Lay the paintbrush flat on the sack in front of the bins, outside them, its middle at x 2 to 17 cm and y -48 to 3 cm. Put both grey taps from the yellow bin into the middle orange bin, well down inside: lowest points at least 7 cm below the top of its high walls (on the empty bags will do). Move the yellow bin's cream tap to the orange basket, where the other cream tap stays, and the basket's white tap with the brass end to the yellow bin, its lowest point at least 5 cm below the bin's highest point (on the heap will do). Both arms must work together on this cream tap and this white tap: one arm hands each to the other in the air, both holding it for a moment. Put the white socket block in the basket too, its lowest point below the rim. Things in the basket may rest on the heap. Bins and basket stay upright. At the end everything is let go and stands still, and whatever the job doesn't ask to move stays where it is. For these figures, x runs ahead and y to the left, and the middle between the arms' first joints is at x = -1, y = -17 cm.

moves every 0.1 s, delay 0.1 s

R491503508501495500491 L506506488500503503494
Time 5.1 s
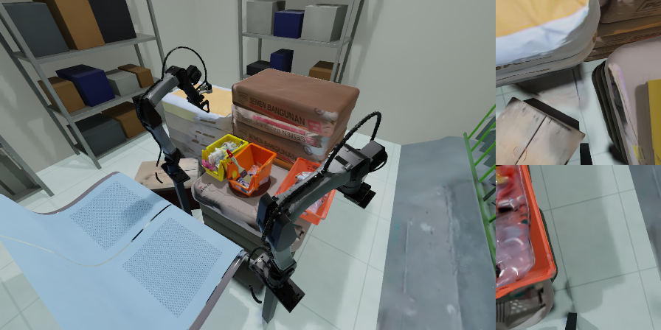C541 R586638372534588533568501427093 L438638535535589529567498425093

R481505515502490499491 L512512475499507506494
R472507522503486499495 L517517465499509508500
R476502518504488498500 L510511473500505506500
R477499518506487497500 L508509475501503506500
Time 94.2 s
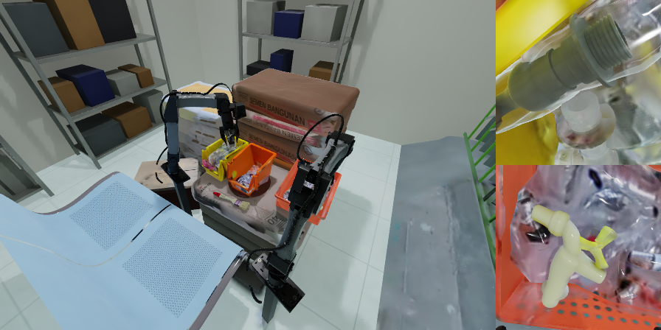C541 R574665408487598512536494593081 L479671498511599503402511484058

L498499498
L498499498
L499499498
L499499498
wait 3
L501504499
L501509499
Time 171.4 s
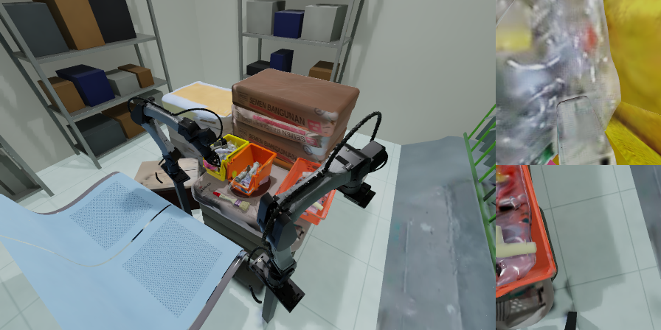C541 R586638372534588533568501427092 L462685468550586503545477413047

L505506500
L506506499
L506506500
L505505500
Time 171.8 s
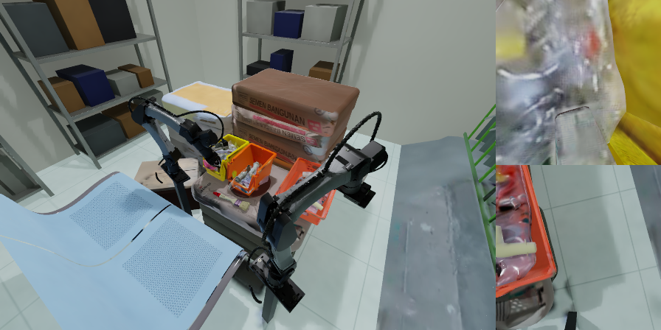C541 R586638372534588533568501427092 L463687468550586503545477413047

L504502500
L502499499
L501499499
hold
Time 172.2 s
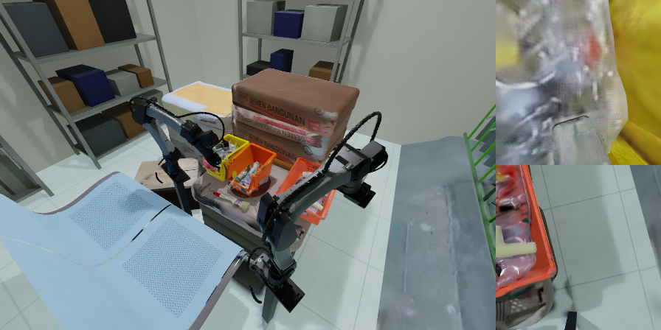C541 R586638372534588533568501427092 L464688468551586503545477413047

hold
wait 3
L500500499500500500460
L500500500500500500460
L498501502501500501466
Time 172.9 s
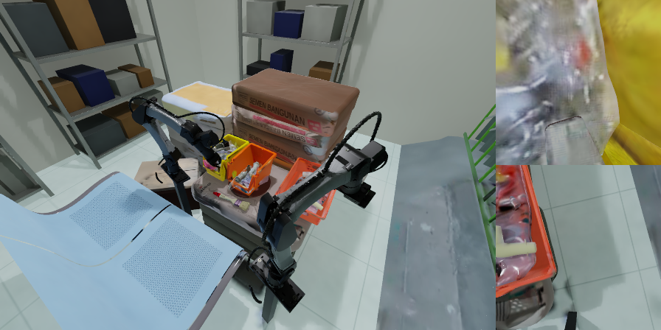C541 R586638372534588533568501427092 L465688467552586502544476414036

L498501502501500501466
L498501502501500501466
L498501502
L498501502
L498501501
L498501501
L499500501
L499501501
L499500501
L499500501
L499500501
L499500501
L499500501
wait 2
L498491501
L497482501
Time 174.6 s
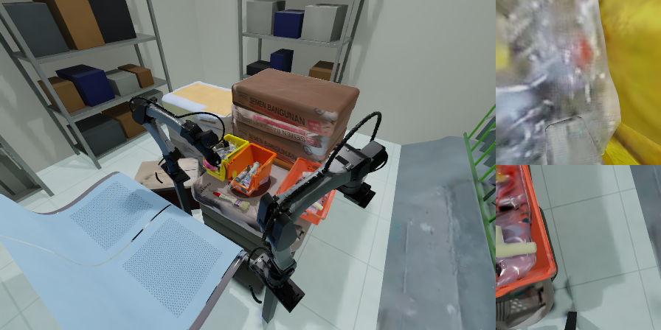C541 R586638372534588533568501427092 L465688468551586502544476413036

L496472501
L495466502
L493456502
L492448502
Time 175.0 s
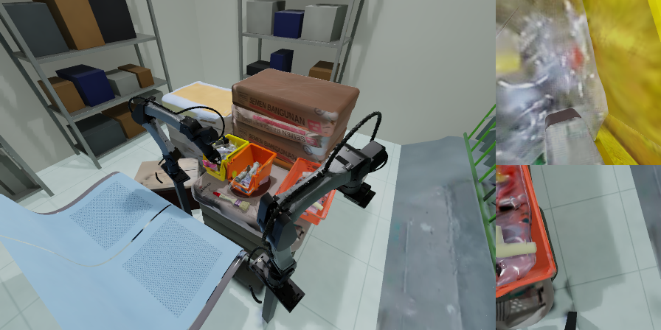C541 R586638372534588533568501427092 L464681468550587503544477413036

L492442502
L491441502
L489443503
L488444503
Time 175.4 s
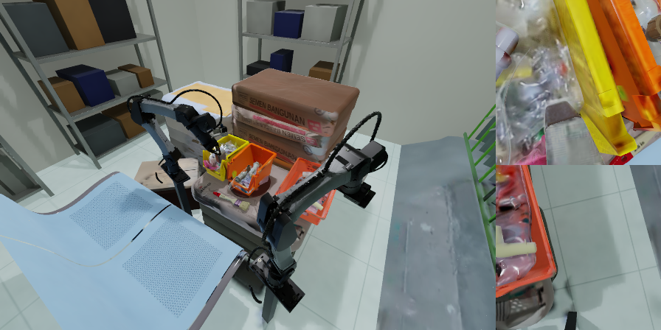C541 R586638372534588533568501427092 L463663468552586502544476413036

L490464502
L493484501
L494500501501499503490
L498501500
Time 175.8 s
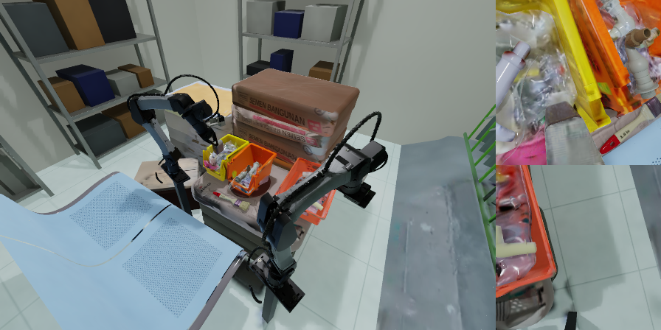C541 R586638372534588533568501427092 L461652469551586503544477413036

L501497499
L502496499
L503495498499499497490
L503495498499499497490
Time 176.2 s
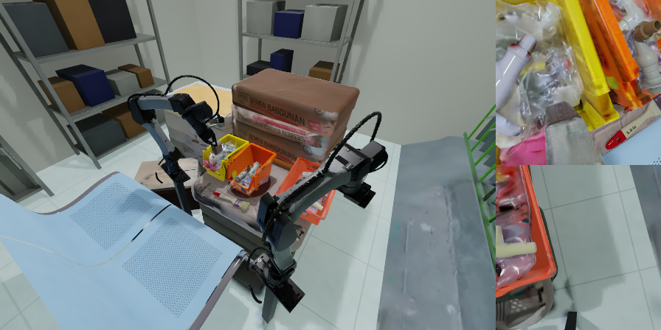C541 R586638372534588533568501427092 L460653469549587504544479413036

L503495498499499497490
L503495498499499497490
L503495499499499497490
L503495499499499497490
L503495499499499497490
L517491494500503495490
L531486489500506494490
L543481484500509492490
L537482486500508491490
L536481485499509490490
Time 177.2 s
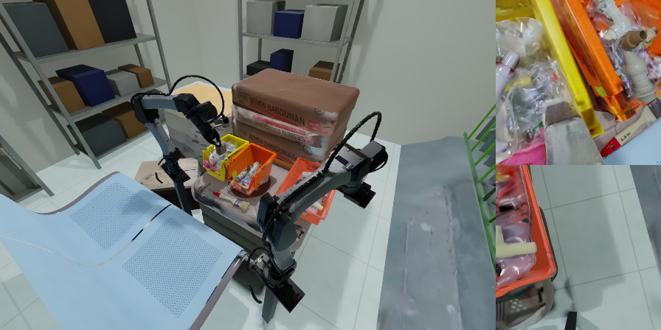C541 R586638372534588533568501427092 L467652467550587503541480411036

L538480483499511490490
L547478480499512489490
L538482484499510491490
L538484485499510490490
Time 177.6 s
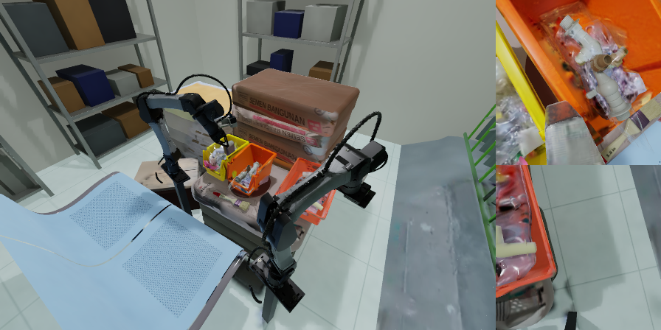C541 R586638372534588533568501427092 L477649462554584500532480407036

L540484484499511489490
L549482481499512487490
L539484484498510489490
L540485484498510488490
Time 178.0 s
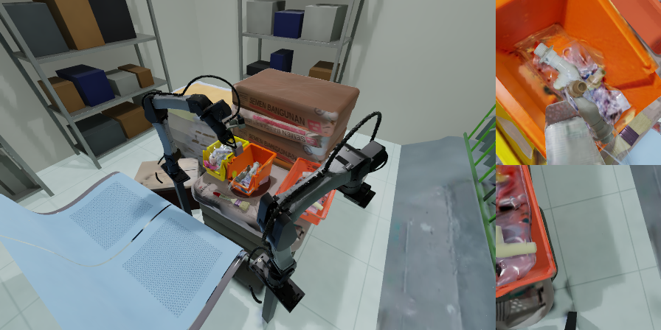C541 R586638372534588533568501427092 L487648459558582496522480405036

L542484483499511486490
L551483480499512484490
L542485483498510487490
L543484483498511486490
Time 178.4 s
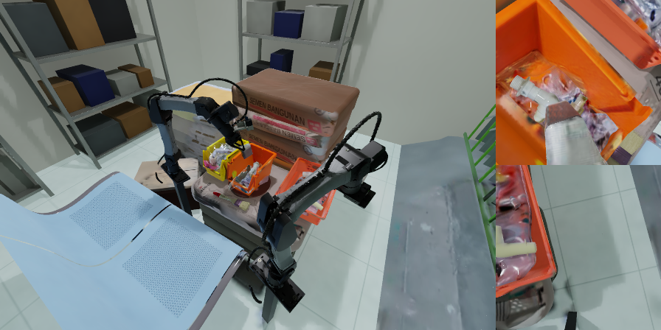C541 R586638372534588533568501427092 L499649454562578491511480403036

L545482482498511485490
L552481480499513483490
L541483483499510485490
L541483483499511485490
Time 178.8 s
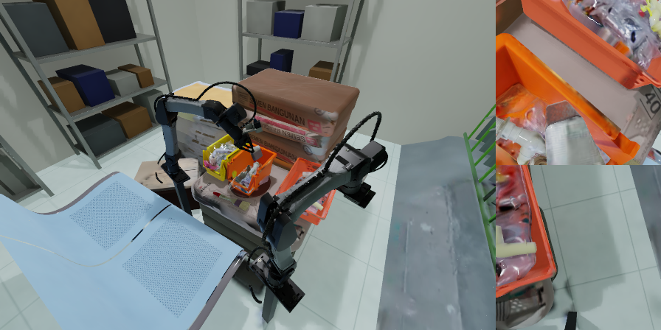C541 R586638372534588533568501427092 L508649451567573487502480402036

L544481482498512484490
L553480479498513483490
L542483483498510485490
L541483483499511485490
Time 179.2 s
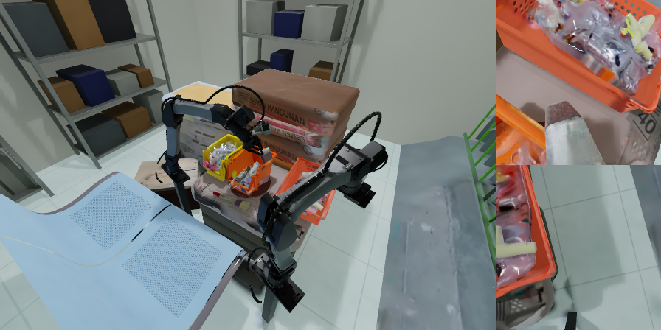C541 R586638372534588533568501427092 L520649447571568482492482402036

L542481482499512485490
L551478479499514482490
L540481484498511485490
L538484484499511486490
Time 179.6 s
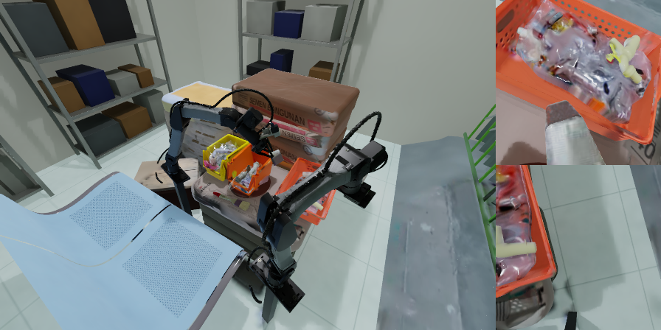C541 R586638372534588533568501427092 L531649443574562476482484403036

L540482482499512485490
L549479479499514482490
L537483483499511486490
L536488484499512487490
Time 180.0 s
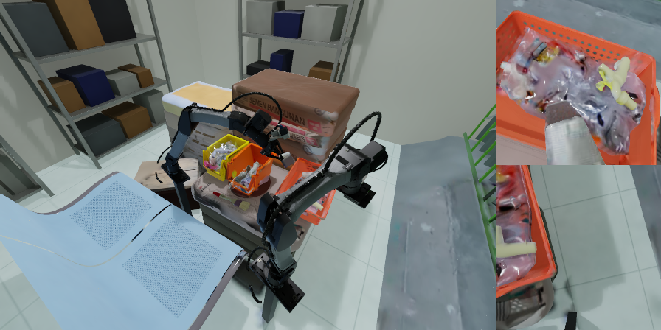C541 R586638372534588533568501427092 L542649438577556469472487405036

L538490483500512487490
L537489483499512487490
L531507486500511493490
L523522488501510499490
